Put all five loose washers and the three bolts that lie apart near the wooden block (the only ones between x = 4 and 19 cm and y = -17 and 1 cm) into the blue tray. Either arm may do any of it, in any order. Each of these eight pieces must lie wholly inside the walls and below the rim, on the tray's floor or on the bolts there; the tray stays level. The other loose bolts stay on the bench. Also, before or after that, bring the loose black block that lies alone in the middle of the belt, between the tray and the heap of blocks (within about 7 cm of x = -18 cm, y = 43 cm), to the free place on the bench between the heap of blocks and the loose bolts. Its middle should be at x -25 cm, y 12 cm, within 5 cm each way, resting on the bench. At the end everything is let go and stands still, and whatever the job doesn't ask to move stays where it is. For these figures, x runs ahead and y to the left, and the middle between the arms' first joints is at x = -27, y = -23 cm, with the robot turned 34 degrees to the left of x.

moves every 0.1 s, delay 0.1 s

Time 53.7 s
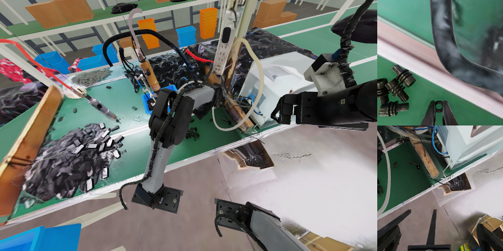C558 R567566290509589545598499482093 L504638348472592527569500573011

L507426503516502490490
L511411502520504490490
L497412488524510495490
L482421476526515501490
L460445463525520509490
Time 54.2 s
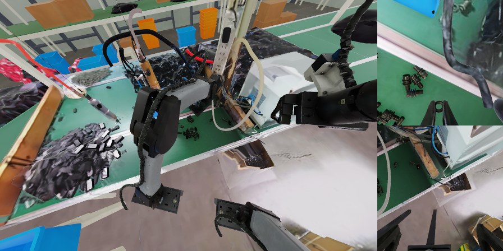C558 R567566290509589545598499482093 L497621342475589538572491569011

L450459464525524513490
L442469470524526514490
L439472476523527514490
L439467488522527510490
L443462494520528507490
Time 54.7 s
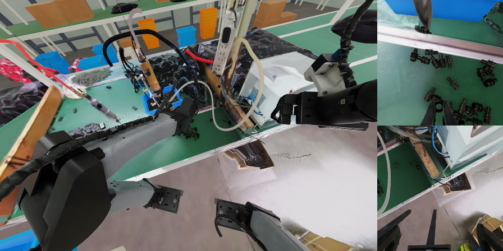C558 R567566290509589545598499482093 L468621319472580553589501545011

L454460503518529503490
L463463507516530501490
L473468513513531500490
L478471516512532500490
L481472524511533499490
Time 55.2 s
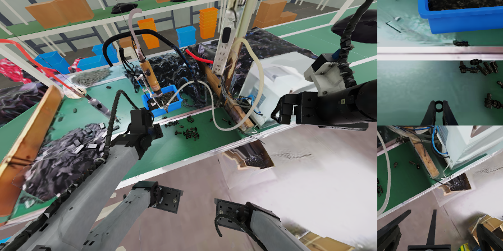C558 R567566290509589545598499482093 L442618314482577561596500528011

L482472530512534499490
L484465548513537499490
L484455564517539500490
L492449582518542502490
L501451589517543503490
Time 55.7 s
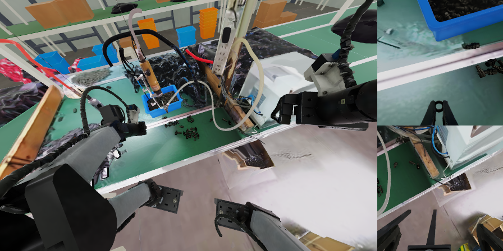C558 R567566290509589545598499482093 L429619327508580559600492497011

L515455593514544503490
L523458592511543503490
L533468585509541503490
L537476576507538502490
L536493557505532501490
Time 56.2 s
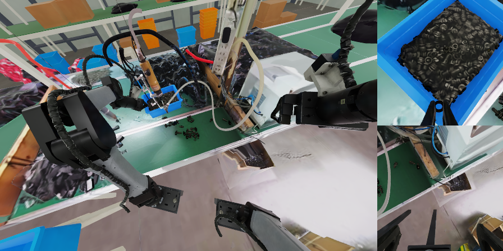C558 R567566290509589545598499482093 L430616363533579552588495453011

L534504544504527501490
L530508529505520500490
L526505524507515500490
L522494519509510499490
L518493515508507499490
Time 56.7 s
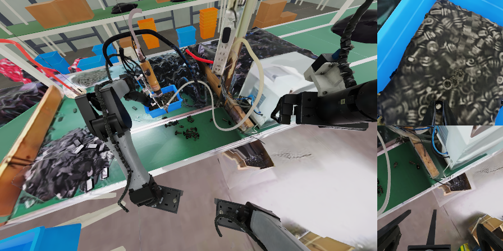C558 R567566290509589545598499482093 L437628373543580541575494435011

L515491512507505499490
L512491511506504499490
L512491510506503499490
L512491510506503500490
L512491509505503500490
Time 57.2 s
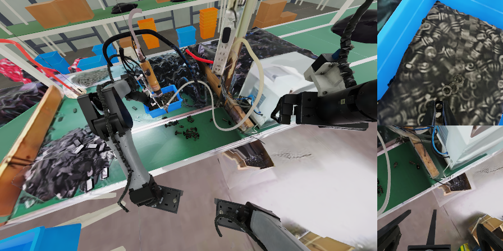C558 R567566290509589545598499482093 L438628374544579542575494434011

L512491509505503500490
L511491508505503500490
L509491506504502499490
L505492504503501499490
L501492502
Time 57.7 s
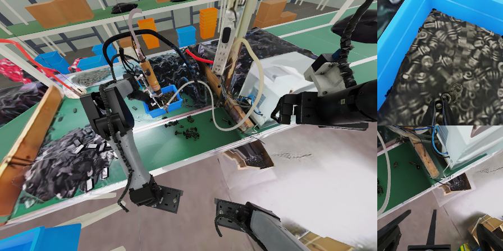C558 R567566290509589545598499482093 L441628376544579543573497432011

L499492502
L499492501
L499493501
L499493501
L499493501
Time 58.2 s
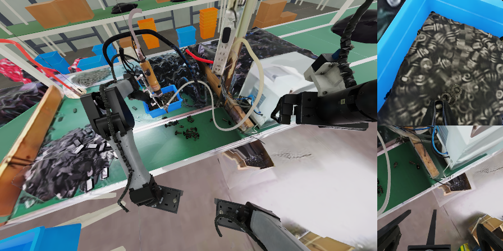C558 R567566290509589545598499482093 L441627376545578544573496431011

L500494501
L500494501
L499494501
L499494501
L499495501
L500495501
L500495501
L500495501
L499495501
L499496501
L500497501
L500499500
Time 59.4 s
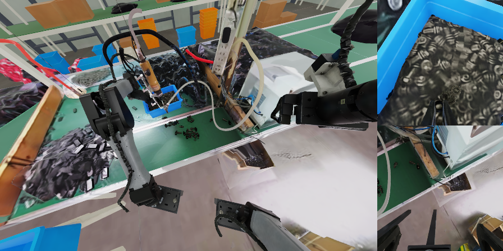C558 R567566290509589545598499482093 L441626376545577544573497431011

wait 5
L499497501501500501518
L499493501502500501518
L498474499504500501516
L496457498506500502500
L492448490506497501500
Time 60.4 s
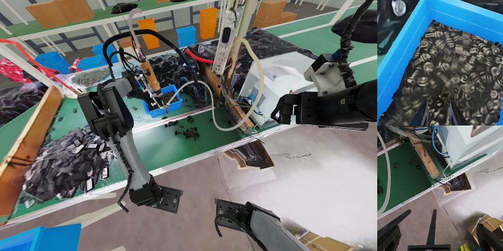C558 R567566290509589545598499482093 L441620376544576547573500431028

L488445483505493500500
L482455469506487499500
L479470458505483497500
L479494442503478496500
L478505437503475496500
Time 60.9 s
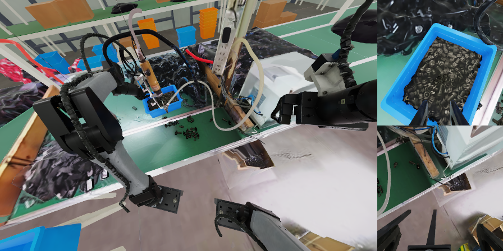C558 R567566290509589545598499482093 L437601362538571559582505443028

L481518430501475496500
L481521429500476496500
L489522434501482497500
L498523436500487498500
L518523446498492501500
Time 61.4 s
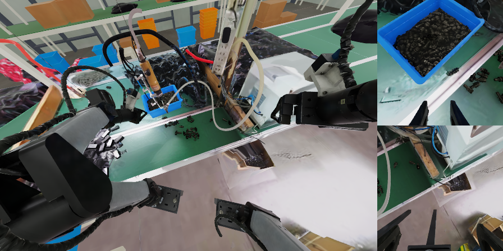C558 R567566290509589545598499482093 L434608330525569567594498466028

L534522453495495502500
L550523464489496504500
L559525471483496506500
L562532477475494507500
L558539478468491509500
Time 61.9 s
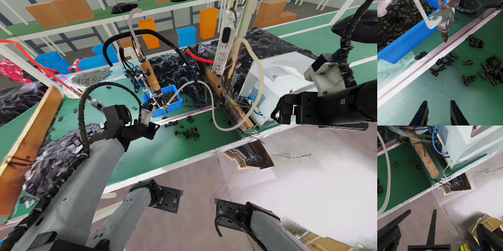C558 R567566290509589545598499482093 L460611315526575561592499461028

L554540480466488512500
L553532484467487515500
L549525489472486516500
L546524490474487516500
L535525490477488515500
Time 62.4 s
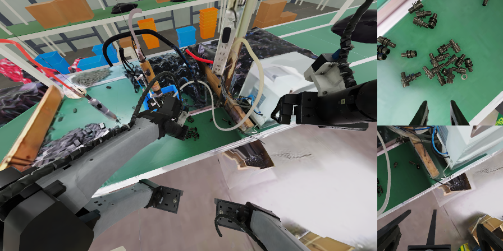C558 R567566290509589545598499482093 L492623309516596524592494462028

L527524489480490514500
L515522491485492512500
L507520492488494511500
L498516494492495510500
L493512496495497509500
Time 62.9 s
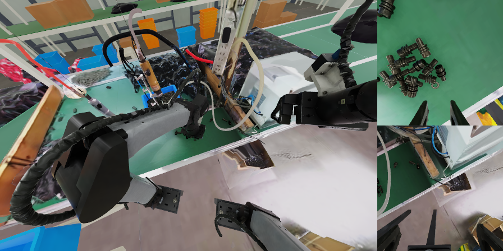C558 R567566290509589545598499482093 L501628307509599511595495468028

L491510497497498508500
L491509499497499507500
L492509499498499507500
L492509499498500507500
L493507499498500506500
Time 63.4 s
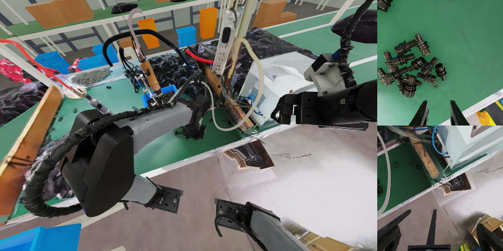C558 R567566290509589545598499482093 L500629307506599509595497470028

L495504500499500504500
L498502500
hold
hold
hold
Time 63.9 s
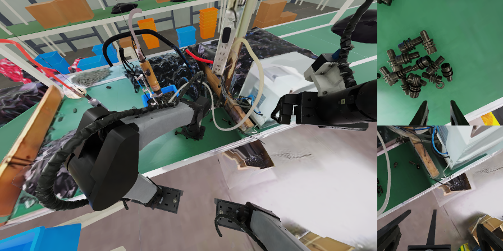C558 R567566290509589545598499482093 L499630306502600508595501470028

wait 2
L505489505507498495493
L509478510515495491493
L511478509522489488500
L510481506526483487500
L505493499527477490500
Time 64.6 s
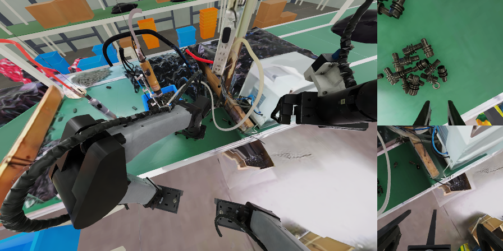C558 R567566290509589545598499482093 L501626307508597523597498476022

L501500497528472492500
L498503498528471495500
L496501502528471496500
L495503507525474498500
L492507507522477500500
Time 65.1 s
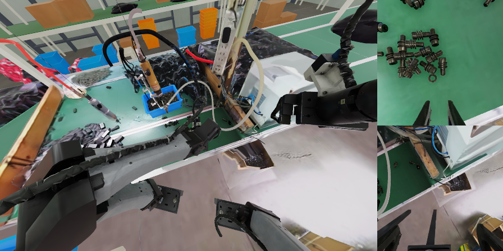C558 R567566290509589545598499482093 L502629301500587550600500500022

L491506507517481501500
L491506505514485501500
L492500505510490500500
L493499505507493499500
L493499504505496500500
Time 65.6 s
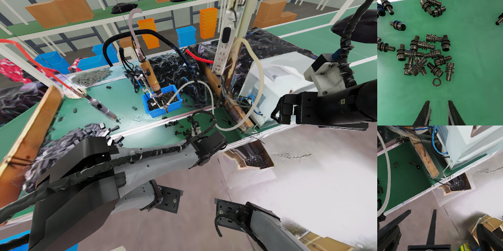C558 R567566290509589545598499482093 L501631302490579560599500515022

L494500502504497500500
L494501502503498501500
L494502501
L495501500
L497500501
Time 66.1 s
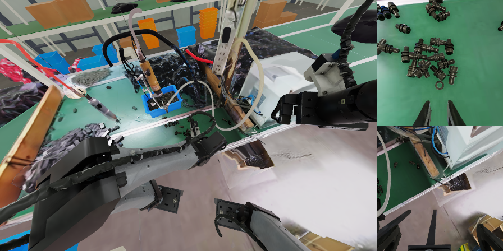C558 R567566290509589545598499482093 L499631302489578562598500518022

hold
hold
hold
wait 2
L504497508502500496500
L508494517504500493500
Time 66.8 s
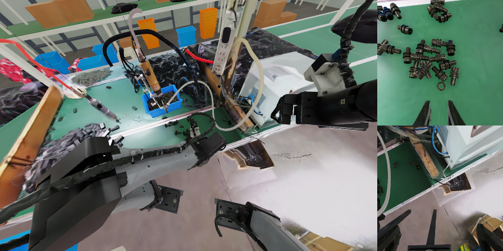C558 R567566290509589545598499482093 L499631303489577563598500518022

L506498521504500493500
L503504520503501495500
L503512513501503498500
L505519507499503499500
L502522501496503503500
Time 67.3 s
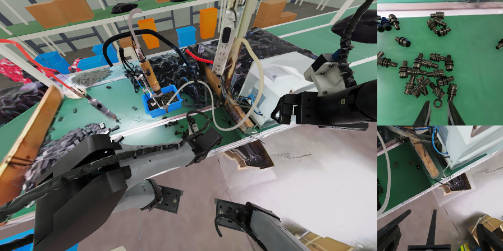C558 R567566290509589545598499482093 L499632309491574567598494520022

L497521496493503505500
L496515496494502504500
L498510497495502502500
L499508497496502502500
L499508497496502501500
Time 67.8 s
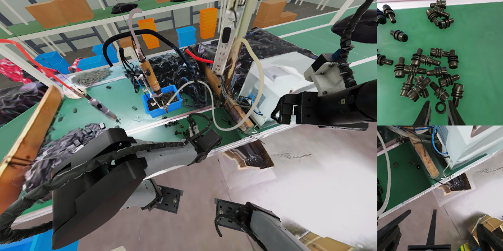C558 R567566290509589545598499482093 L498636309489575565598498519022

L499507497496502501500
L499507497496502501500
L500506498497502501500
L501504498
L501502499
L500502499
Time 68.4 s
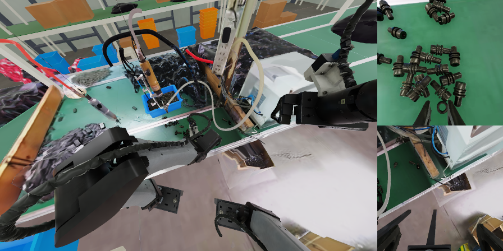C558 R567566290509589545598499482093 L498637308489576564598500518022

L500502499
L501502499
L500502499
L500502499
L500502499
L500502499
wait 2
L499502499499500500478
L499502499499500500478
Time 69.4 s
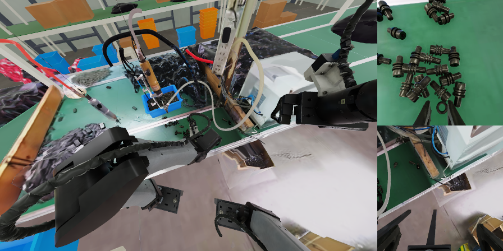C558 R567566290509589545598499482093 L498637309489576564598500518012

L500502498499500500489
L500502498499500500489
L500502498499500500489
L500502498
L500501498
L500501498
L500502498
L500501498
L500501498
L500501498
L500501498
L500501498
L500502498
L500501498
L500501498
L500501498
L504484502503500495490
L508466505507500489490
L509463505508500488490
L507462508510499489490
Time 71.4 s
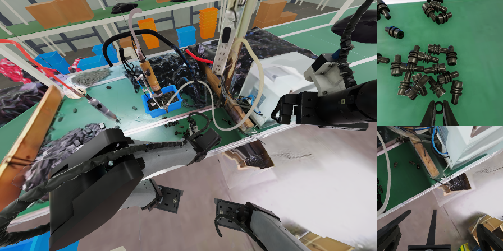C558 R567566290509589545598499482093 L500633308495577564598493516012

L498464501508499494490
L489463494507499497490
L466457497509502499490
L447456501511505501490
L425470509509508507490
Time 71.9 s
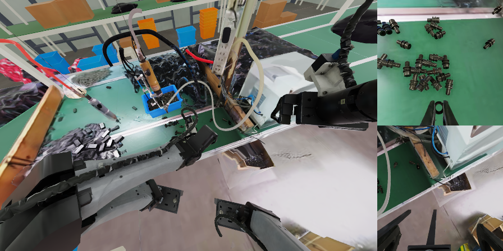C558 R567566290509589545598499482093 L492622307500573568598486515012

L419482514506513513490
L425489516503517514490
L436488517503521512490
L450485519504524508490
L457485520505525506490
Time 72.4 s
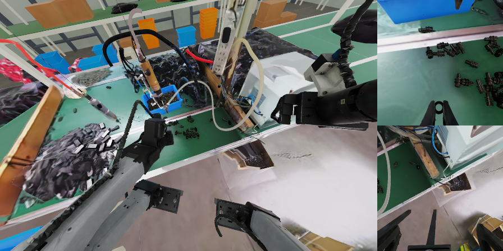C558 R567566290509589545598499482093 L456622311496576565599495512012

L460478527507526504490
L457466536512526503490
L457454552515527503490
L459453559515528503490
L475456570512530505490
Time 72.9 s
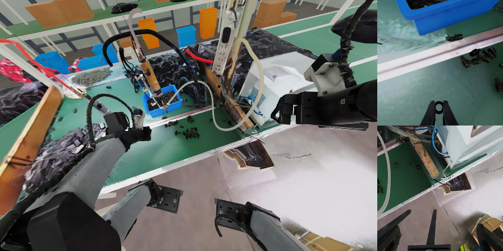C558 R567566290509589545598499482093 L435619321512577563599491492012

L487459576509531506490
L503463582507533506490
L514467584505536506490
L524476578503537505490
L528483569502537505490
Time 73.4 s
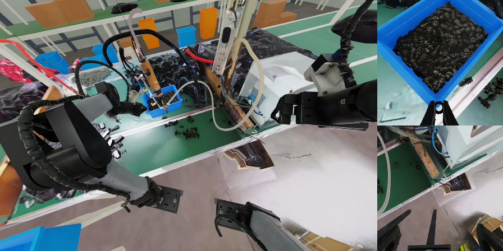C558 R567566290509589545598499482093 L432611355534575557589494454012

L530497555500533504490
L530507545499530504490
L528518530499524503490
L524524522500520503490
L519522512501514503490
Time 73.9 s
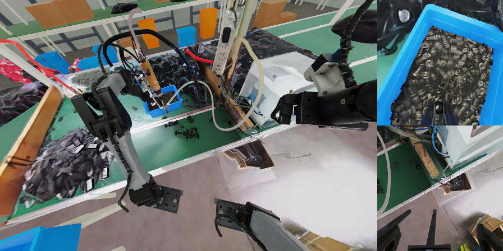C558 R567566290509589545598499482093 L440620375550577540568494427012

L514515512503509503490
L511504510504505502490
L508497510505504502490
L506496509505503502490
L506496509505503502490
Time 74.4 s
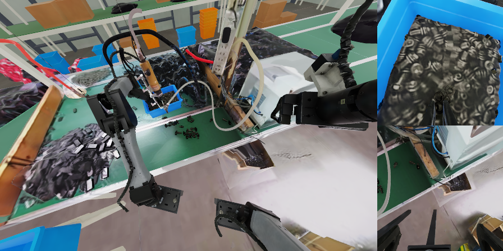C558 R567566290509589545598499482093 L443627376552578535563492423012

L505496509505502503490
L505496508504502503490
L505496508504502503490
L505496507503502502490
L504496506503501502490
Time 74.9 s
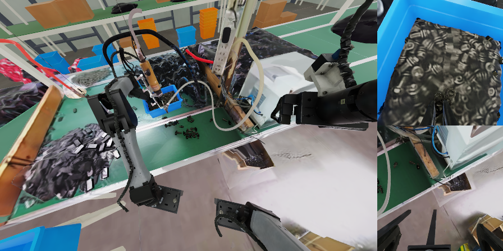C558 R567566290509589545598499482093 L444626376552577536562494422012

L501496505503501502490
L499496504
L497497502
L497497501
L497497501
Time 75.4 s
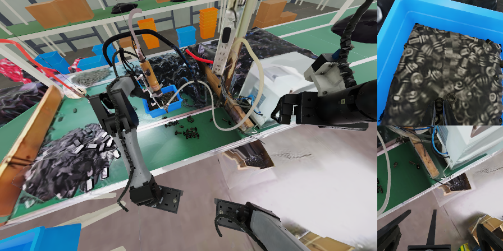C558 R567566290509589545598499482093 L445626377552577537561496421012

L498497501
L498497500
L499496500
L499497500
L500497500
L500497500
L500497500
L500497500
L500497500
L500497500
L500493500501500500523
L500490501502500501523
L498470499504499501519
L496450498506499502500
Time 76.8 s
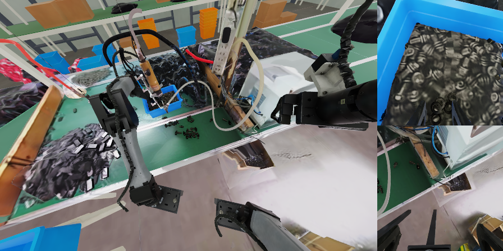C558 R567566290509589545598499482093 L445626378552577537561497421033

L490435493510495501500
L484429488513491500500
L478439476514484497500
L474454470514479493500
L477474465513476491500
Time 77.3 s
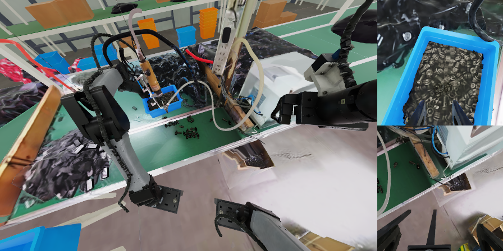C558 R567566290509589545598499482093 L440604369545572553570508429033

L481484467514475490500
L486494463513476489500
L487498461512476489500
L489505450510481489500
L492509442509485488500
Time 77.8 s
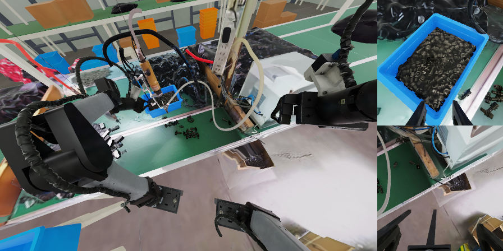C558 R567566290509589545598499482093 L435606347533563570589504454033

L504508443509494490500
L516506448509502492500
L538502462509508496500
L553502469509512498500
L570503482508514500500
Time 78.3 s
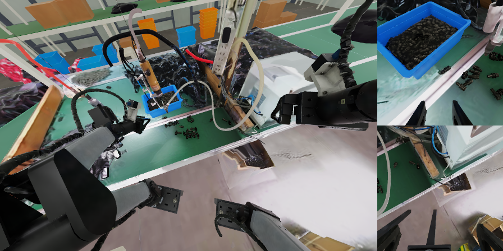C558 R567566290509589545598499482093 L442611325535556575590500457033

L580503494507515499500
L582508505504513498500
L577514512500509497500
L573515517498506498500
L571516521498505498500
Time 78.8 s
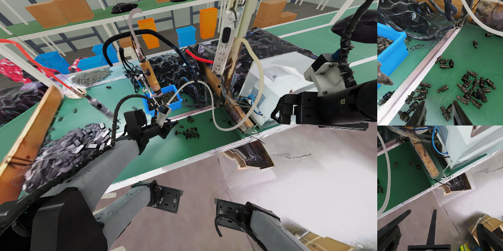C558 R567566290509589545598499482093 L479615323556554563575501433033

L571514525499505499500
L571508531501505499500
L568504536504505498500
L565505535505505497500
L553513529504504497500
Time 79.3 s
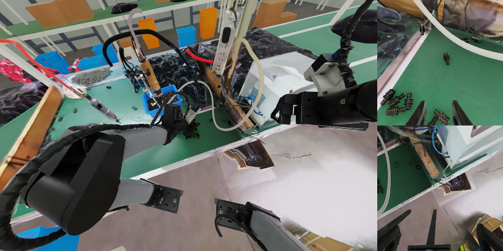C558 R567566290509589545598499482093 L509624329564558550563498422033

L544518524503504497500
L529516518502502497500
L520513515502501497500
L512505511502499498500
L508500509503499498500
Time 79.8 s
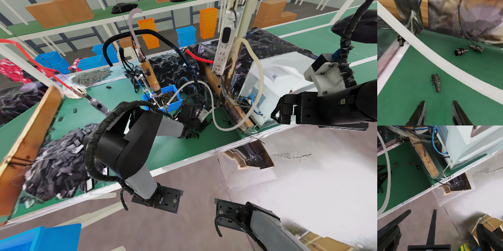C558 R567566290509589545598499482093 L521632334567558546558497419033

L505498507502499498500
L504498506502498498500
L503500506
L503500506
L502501504
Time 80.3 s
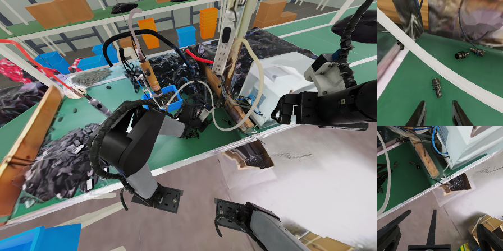C558 R567566290509589545598499482093 L521631335568557547559498419033

L502500503
L501499502
hold
hold
hold
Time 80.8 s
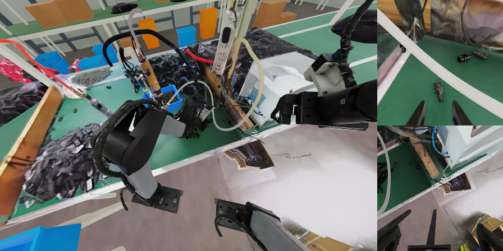C558 R567566290509589545598499482093 L522631335568555548559498420033

hold
L504503502
L508504506
L514508509
L516511511
L514511509
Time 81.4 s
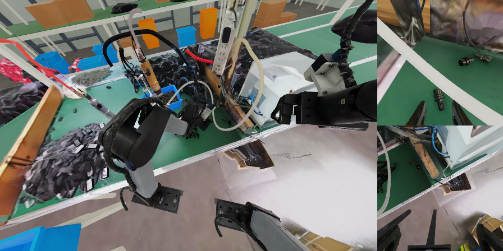C558 R567566290509589545598499482093 L526633338568556548559498419033

L510510507
L505505504
L502501503
hold
hold
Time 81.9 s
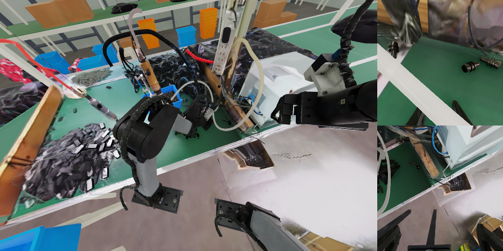C558 R567566290509589545598499482093 L528636340568556548559498419033

hold
L500500500500500500466
L500500500500500500466
L500500500500501500486
L500501499500501500488
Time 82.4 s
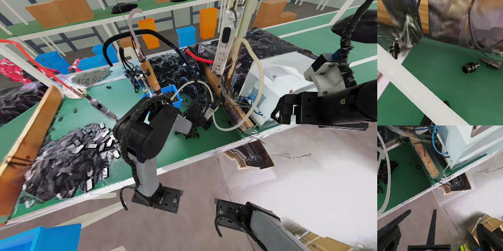C558 R567566290509589545598499482093 L528636340568556548559498419012

L500501499500501500488
L500500499500500500488
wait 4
L495480498503500498490
L491460497506500497490
L476450490505499497490
L463446483503498498490
L443459477500495500490
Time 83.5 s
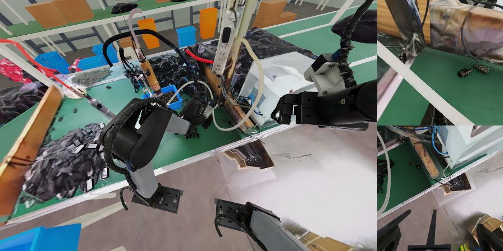C558 R567566290509589545598499482093 L524623339569550553561500420012

L431475472496493503490
L424490469494491503490
L422496468494490503490
L422501468494490503490
L423502468495490502490
